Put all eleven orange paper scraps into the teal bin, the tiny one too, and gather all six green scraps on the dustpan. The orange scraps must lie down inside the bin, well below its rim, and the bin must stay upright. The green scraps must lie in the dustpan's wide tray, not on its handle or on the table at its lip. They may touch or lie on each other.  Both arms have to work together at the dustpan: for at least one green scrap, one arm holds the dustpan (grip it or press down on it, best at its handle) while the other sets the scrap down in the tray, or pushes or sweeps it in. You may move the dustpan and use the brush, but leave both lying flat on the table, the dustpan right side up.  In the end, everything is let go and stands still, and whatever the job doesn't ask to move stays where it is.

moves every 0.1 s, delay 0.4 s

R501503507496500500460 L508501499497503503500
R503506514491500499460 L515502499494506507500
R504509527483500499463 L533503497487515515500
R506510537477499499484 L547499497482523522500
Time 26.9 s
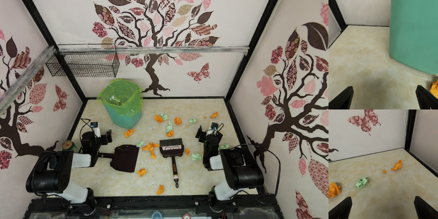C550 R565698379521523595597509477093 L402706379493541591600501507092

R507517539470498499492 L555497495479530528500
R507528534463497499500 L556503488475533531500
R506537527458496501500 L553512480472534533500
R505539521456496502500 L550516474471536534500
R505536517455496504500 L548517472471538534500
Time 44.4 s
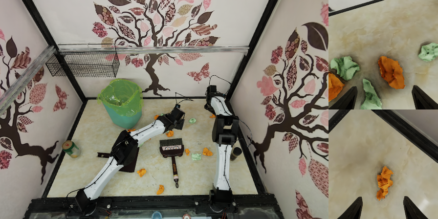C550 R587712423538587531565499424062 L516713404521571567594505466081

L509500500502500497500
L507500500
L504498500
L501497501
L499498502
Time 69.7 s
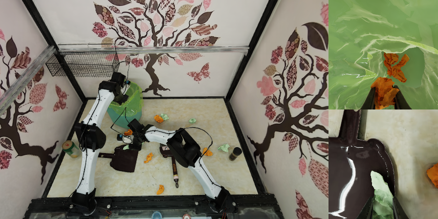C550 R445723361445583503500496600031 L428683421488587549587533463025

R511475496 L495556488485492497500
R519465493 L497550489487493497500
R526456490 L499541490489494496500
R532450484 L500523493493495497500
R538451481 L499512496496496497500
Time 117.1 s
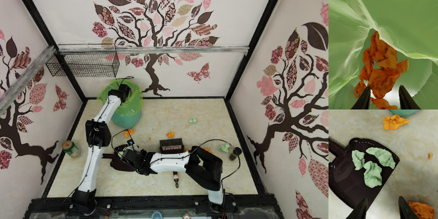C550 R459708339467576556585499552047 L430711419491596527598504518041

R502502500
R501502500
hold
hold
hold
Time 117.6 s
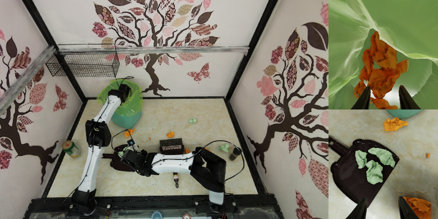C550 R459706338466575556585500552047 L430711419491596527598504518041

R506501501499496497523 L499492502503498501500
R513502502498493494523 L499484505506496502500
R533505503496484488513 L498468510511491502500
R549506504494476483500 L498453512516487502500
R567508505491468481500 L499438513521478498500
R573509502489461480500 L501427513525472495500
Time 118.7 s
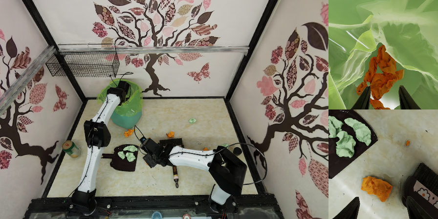C550 R485707342471586542568488572070 L429702424485591539592499538041

R570509488490467505500 L507422496525473479500
R566508487493471509500 L512420492523490492500
R562506488495474512500 L517419489521503504500
R550504487497478514500 L523425478515517519533
R539503487499480514500 L527430470511526531533
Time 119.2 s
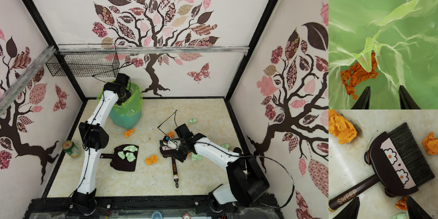C550 R519710346471593521541492591070 L432680425484582555561464571041

R521503488499483513500 L528444458504532539518
R509501491499486512500 L527453451501533543500
R497498493499489511500 L524466446497534544500
R493497495498492510500 L522475443495534545500
R491496496497495509500 L521487442493535544500
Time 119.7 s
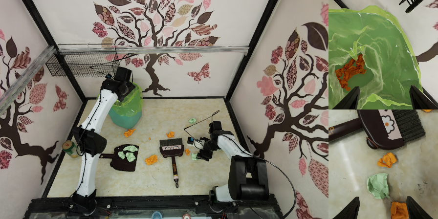C550 R548713347463592515527496596070 L441658419485570569574461556074

R491497496497497508500 L520497440490536543500
R491497496496498508500 L520513438487537538500
R492498496496498508500 L520525437484538534500
R493498496496499507500 L518541438480538527500
R495498497498500505500 L519549440478538521500
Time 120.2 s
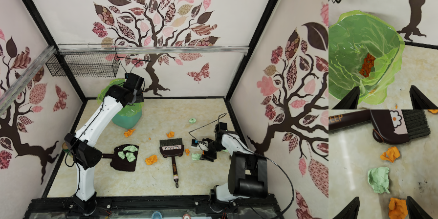C550 R551713346458590513518494598070 L455652399485568571599508513074

R496498497499500503500 L520557442476536513500
R498499499 L522560442475535508500
L526559443476534502500
L528558444477533498500
L529556445478531494500
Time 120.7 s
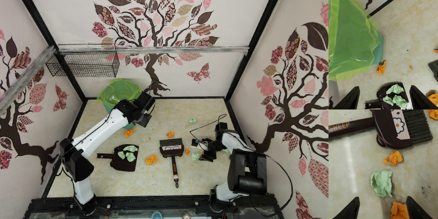C550 R549713345453588509516498599070 L464669376488581557583540460074

L529555445478530492500
L528547452481526490500
L525541457483523490500
L520531468488517491500
L515525475491513493500
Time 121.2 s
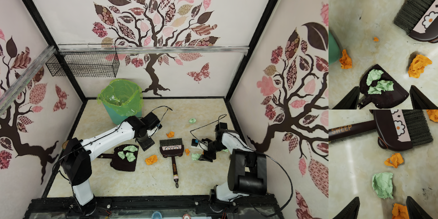C550 R548712345452587509516499599070 L470697354499596527557523421074

L510515483494508496500
L506509488496505497500
L503505490497503499500
L501505490497503500500
L499505490497502500500
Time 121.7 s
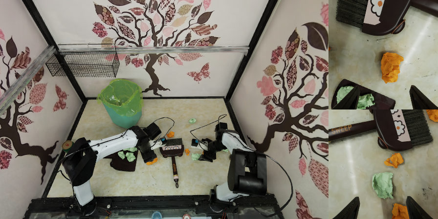C550 R548712345452587509516499599070 L477710343511599510539505408074

L499505490497502500500
L498505491497502501500
L499502494
L499500497
L499500498
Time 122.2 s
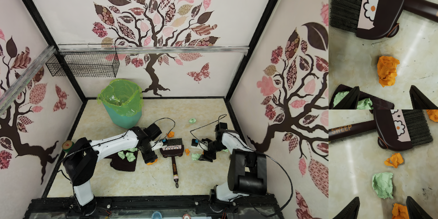C550 R548712345452587509516499599070 L478711342514599508536503407074

L498500499
L498500499
L498500499
hold
hold
hold
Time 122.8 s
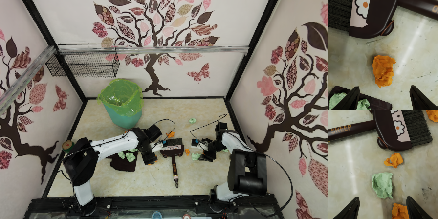C550 R548712345452587509516499599070 L478712340514599506535501406074

hold
R498506500 L501506501
R496513500 L501513502
R493525499 L502524503
R490535498 L503533503
R489535499 L505532505
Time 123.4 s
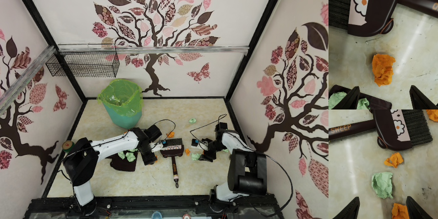C550 R549712345452587509516498599070 L478712340513599506535501406074

R489529503 L507527506502499497500
R492520505 L509517507503499496500
R494514504 L508511507503499496500
R496510501 L507506506503500497500
R496507499 L506504504502500498500
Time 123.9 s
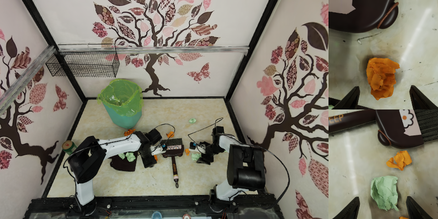C550 R547722344452587508517500599070 L477722339510599503535499406074

R496505497498499500490 L504503502501500498484
R496505495498499500490 L503503502501499499484
R496505495498499500494 L502502501501499499491
R496504495 L502502501
R496504495 L502502501
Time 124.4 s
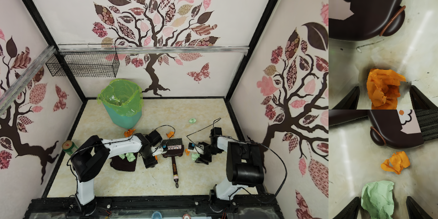C550 R546725347452587512518497598068 L478725341513599505535501406070

R498503496 L501501501
R499502498499500500460 L501501501500499500460
R500501498499500500460 L500501500500499500460
R500501499499500500460 L500500500500500500461
R500501500500500500467 L500500500500500500471
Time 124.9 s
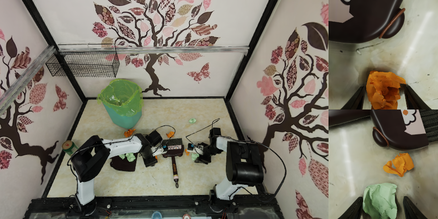C550 R545726346452587510517498599061 L479726341513599506535501406058

R500501500500500500467 L500500500500500500471
R500501500500500500467 L500500500500500500471
R500494500 L500493500
R500486500 L499485500
R500472499 L499471500
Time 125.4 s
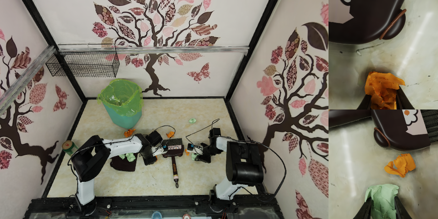C550 R545726345452587510517498599034 L479726341514599506535501406031

R500458500 L499457500
R500453503 L501451501
R500457502 L501452501502500498490
R499473497 L498465500
R499484495 L497478498
R499488497 L497484499
R499488501 L499485501
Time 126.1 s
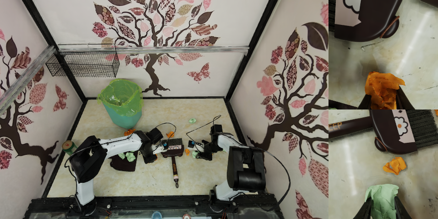C550 R545717346453587510517498599034 L479719341513599505535500406031

R500488503 L500484502
R500488504 L501484503502500498490
R500489504 L502485503502500498490
R500492503 L502488503502500498490
R499497501 L500494501
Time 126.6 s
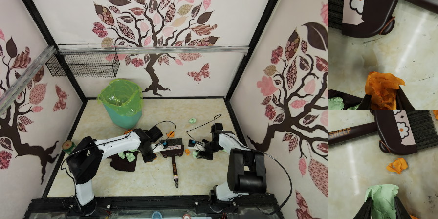C550 R545715344452588507517501599034 L478715340511599504535500406031

hold
L499502500
L499502500
L499502500
L500502500
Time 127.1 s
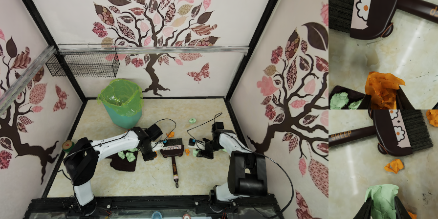C550 R545712345453588509517499599034 L479711341514599506535501406030

L500502500
L500502500
L499502500
L500502500
L500502500
R492498499499500500504 L498495504502499500504
R484496497499500499500 L496489509503498499500
R462492493497500497500 L490469521507494497500
R447488490497502495500 L486449532511491495500
R432488486496505492500 L482428544516488493500
R428490488497510490500 L480418548519487492500
R426491493500517490500 L477418547519486493500
R424490499503523492500 L474422545518486493500
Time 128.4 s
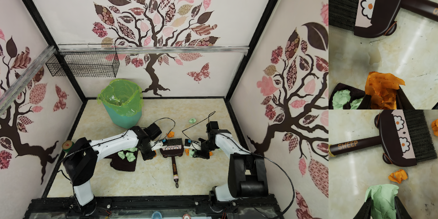C550 R536710343452588506512500599034 L477708343514599508538502407031

R423493503504530495500 L473425545518485493500
R421495505506534497500 L472425545519485492500
R419496507508539501500 L471424547520484492500
R416494509510542506500 L470422548521484491500
R413496512511545511500 L466428553521482492500
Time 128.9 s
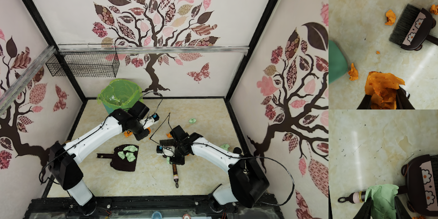C550 R503706332461592502510502599034 L471678362522591534554518418031

R411497514511547516500 L463438558520481493500
R420506518510544518500 L458463565515480497500
R429513522510540519500 L455483570510479500500
R449523528508531516500 L455505569505480502500
R462529531508522513500 L456519566501481503500
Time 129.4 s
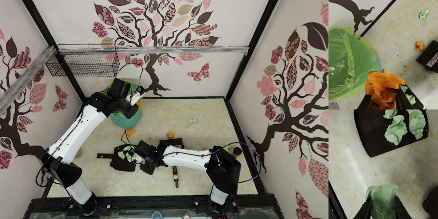C550 R470707326466592519542497591034 L458647381523575562572530437031

R474526531507515510500 L461536557496484503500
R478520527507510509500 L466546552493486503500
R482510524507507508500 L472555542491489503500
R484503523507506508500 L477559535489490503500
R489501522506506506500 L481558524489492503500
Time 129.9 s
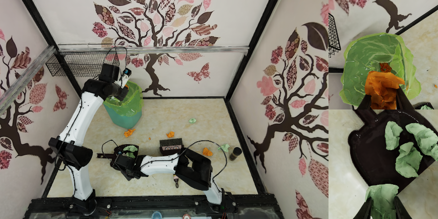C550 R450719327465587535569499572034 L441644406505570572584536459031

R493501520506506504500 L484554520490492503500
R495501519505506503500 L486553510489493502500
R496501518505506502500 L489553507488492502500
R496501517505505502514 L491555503487492501500
R497501517505505502514 L491557500486491501500
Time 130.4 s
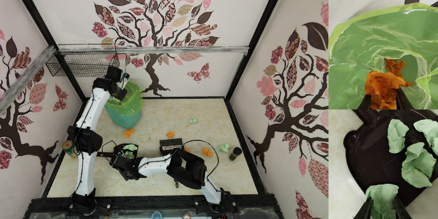C550 R445723329462585537571501571034 L431667420493580560587535464031

R500497513504505502510 L491558496486491500500
R501493508503503501500 L491557494486490500500
R504481500 L493556493487490499500
R506469495 L495560491485491499500
R515460491 L497553492487493498500
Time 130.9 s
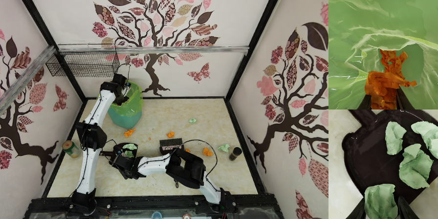C550 R444723331461583540573501569047 L428687420488589544588530463031

R521451487 L498544493489494498500
R529449484502500503500 L498525496494496498500
R538458480 L498512499497497498500
R535474480 L498507501499497498522
R527483483 L498507501499497499522
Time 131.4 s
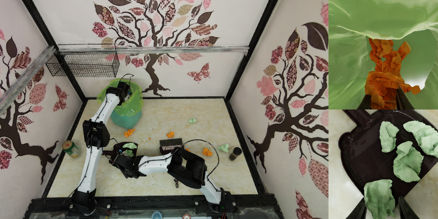C550 R447720332464583542574499567047 L427706417485595527591524466031

R516489488 L498508501499497499514
R510492491 L498508501
R506492492 L498508500
R505491493 L499507500
R505491493 L499505500
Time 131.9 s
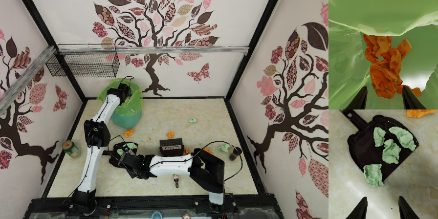C550 R457708328462582543575500566047 L427708416486596525592522467051

R505491493 L500504500
R503491494 L500502500
R501493496
R501498498
hold
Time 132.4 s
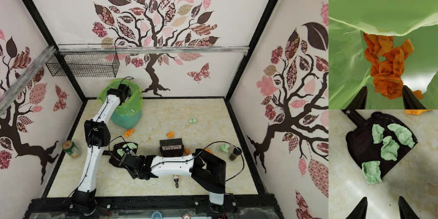C550 R458708328463582543575499566047 L427710416486596524593521469051

R501502500
hold
hold
hold
R506500504499503500519 L500492502502501501500
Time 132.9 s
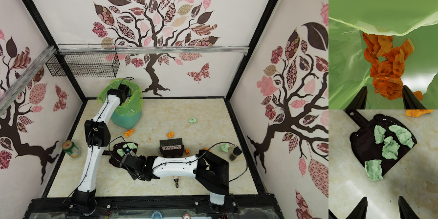C550 R459706326462582543574500567047 L427710416486596523593521469051

R513499508499506500519 L499484504504502502500
R532498519498513500510 L499468507509503502500
R548496529498520500500 L499451510513505503500
R565494541497528501500 L500436512517506503500
R572494547496533501500 L501421514521508503500
R575498548495535501500 L503415514523508502500
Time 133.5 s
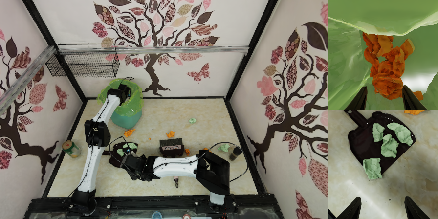C550 R461706326463582543576500565065 L427710416486596523593521469051

R574502548493535500500 L504416512523508502500
R573507550491536499500 L505421509521508502500
R570509551490536499500 L506425506520507501500
R565510553489536500500 L507424504520507499500
R557510557489535501500 L509416503522507497500
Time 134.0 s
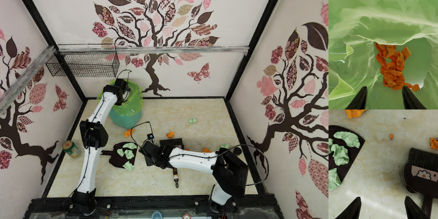C550 R486703343479584551594504533066 L427694420487591538591527467051

R551512561490534502500 L516405498525508493487
R550515561490534501500 L524399493527510489487
R549516561492532500500 L538403481525513488493
R548516562493531498500 L551413474522516488500
R548516561496529496500 L565438467516522493500
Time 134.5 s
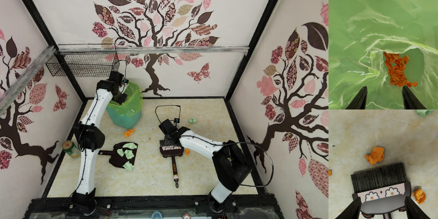C550 R514705366505588547598504482066 L427676421490584553589532466049

R550516561498529495500 L571459463511526499500
R546516551499525494500 L571484458505530506500
R542515543499521494500 L569497456503532511500
R532513527498515495500 L561514455500530513500
R524512517498511495500 L554524455497527513500
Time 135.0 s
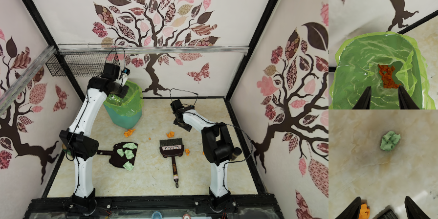C550 R533708395523590538582503443066 L442652412509573568586529458039

R516511506497507496500 L540537460492518508500
R511511501497504497500 L529546465488509505500
R509512499496503498500 L517557470484499502500
R508512499496502498500 L512562474481491499500
R508512499496502498500 L509570477479484498500
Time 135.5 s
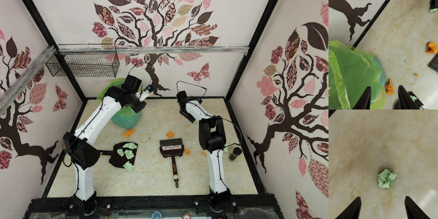C550 R544710410534588535567503426066 L467664394520582553560532427039

R508511500497502498500 L508577479478481498500
R507510500497501498500 L508572480480481498500
R505506500 L508562483483482498500
R502502500 L509539489489485497500
L509525492493489497500
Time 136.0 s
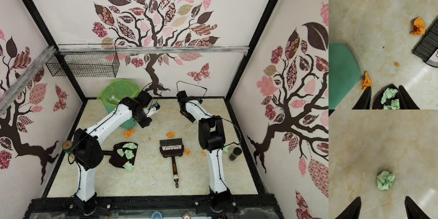C550 R545710410535588533566502425066 L471690382513595530562516423039

L508512494497494497500
L507505495498497498500
L506503495
L505502496
L505502496
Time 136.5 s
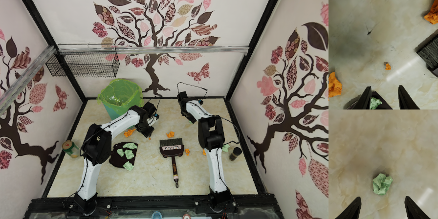C550 R547713410537588530565499424066 L471711377508599513576503435039

L505502496
L504502496
L503501497
hold
hold
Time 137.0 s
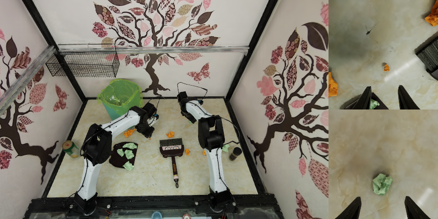C550 R547713410537588530565499424066 L472712376508599512578501437039

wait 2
R499499501500504500500 L500505501
R499499502500508500500 L502510503
R501507504500513500500 L503518504
R504518503499516500500 L503523505
R507532499497514500500 L503524504
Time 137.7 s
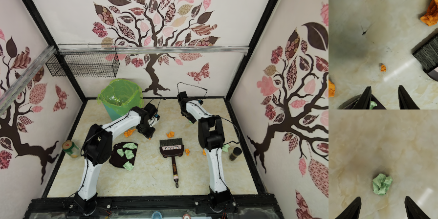C550 R547713410537588530565499424066 L473712375509599512577501436039

R509539498497511500500 L504523505
R509535498498508500500 L504519505
R509531501500505500500 L504515505
R509525501500504500500 L504511503
R508522500499504500500 L503507503
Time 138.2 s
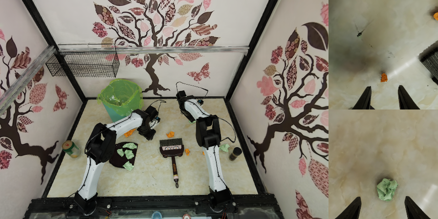C550 R547716413540587527556500417066 L473720376508599510577501436039

R506517499499503499500 L503504502
R504513498 L502502501
R504510498499502500489 L501501501501500500486
R504509497499502500489 L500500500500500500485
R504510497499502500493 L500500500500500500492
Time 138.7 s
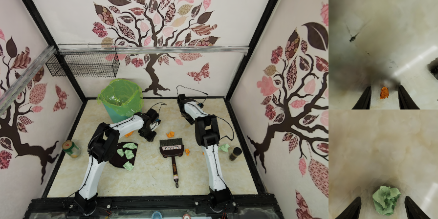C550 R549723414541588525553500415066 L474725377508599511577501436039

R504510496
R504508496
R503506498
R502505499499501500460 L500500500500500500476
R501503499499501500460 L500500500500500500476
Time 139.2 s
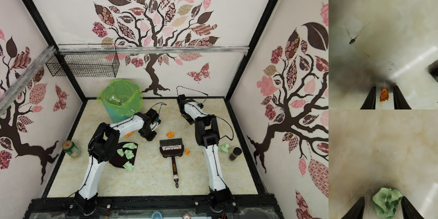C550 R549724414541588526553500415055 L474726377509599512577501436025

R500501500500500500464 L500500500500500500491
R499500500500500500474 L500500500500500500493
R499500500500500500474 L500500500500500500493
R499500500500500500474 L500500500500500500493
R500492500 L500493500
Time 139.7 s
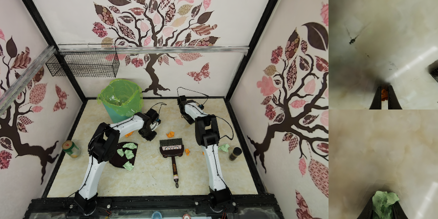C550 R550726413542588524551499414027 L474726377509599512577501436008

R500485500 L500486499
R500471499 L499471499
R499457500 L500457500
R499454501 L501451502
R500455499 L501452501
R500467497 L498463498
R500475496 L498469498
